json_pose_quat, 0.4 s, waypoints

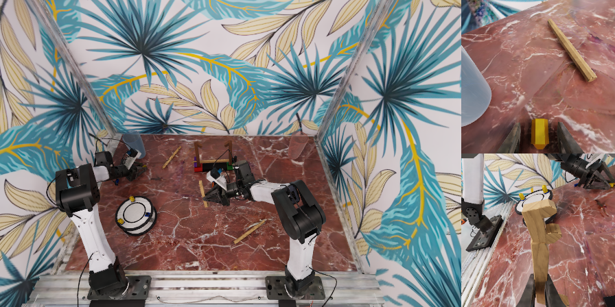R 298 20 120, -15 94 -30, 93 3 -36, 11. L 518 361 15, 62 -57 -54, -68 -73 -1, 38. Camera -110 -60 911, 63 -2 -78, 0 -100 2
{"right": {"position": [0.298, 0.020, 0.120], "rotation": [0.517, -0.631, -0.500, -0.292], "gripper": 0.011}, "left": {"position": [0.518, 0.361, 0.015], "rotation": [0.173, 0.817, -0.323, 0.446], "gripper": 0.038}}

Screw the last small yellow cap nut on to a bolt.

{"right": {"gripper": 0.000}, "left": {"position": [0.519, 0.362, 0.015], "rotation": [0.171, 0.818, -0.322, 0.445], "gripper": 0.000}}
